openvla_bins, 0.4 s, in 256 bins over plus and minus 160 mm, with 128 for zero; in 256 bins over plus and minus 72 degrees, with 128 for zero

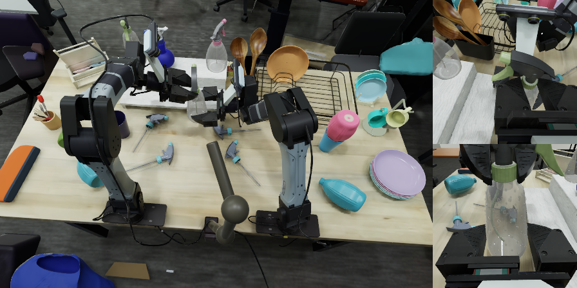R -78 -134 912, -100 5 8, 0 -88 47, 69. L -72 -182 820, 92 8 38, 13 86 -50, 28. Camera 849, 1 -49 -87

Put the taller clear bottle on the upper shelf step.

128 129 128 128 128 128 81 128 128 128 128 128 129 0
